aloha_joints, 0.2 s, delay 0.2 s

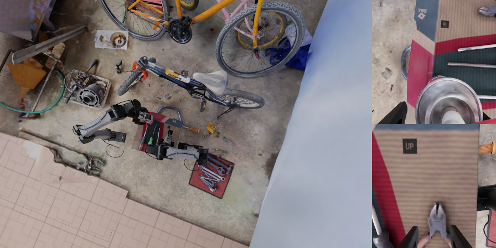R joints 93 71 71 -91 18 102, 37 -154 310, 29 -2 -96, -15 -99 -3, 41. L joints -50 87 87 -63 23 37, 180 17 354, -4 -56 -83, -100 5 1, 72. Camera 99 -269 1445, 8 1 -100, 17 -99 1
[-0.873, 1.523, 1.525, -1.106, 0.409, 0.649, 0.78, 1.623, 1.244, 1.234, -1.587, 0.308, 1.788, 0.45]

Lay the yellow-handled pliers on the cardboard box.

[-0.726, 1.238, 1.399, -1.257, 0.199, 0.776, 0.79, 1.433, 0.904, 1.231, -1.594, 0.414, 1.649, 0.45]
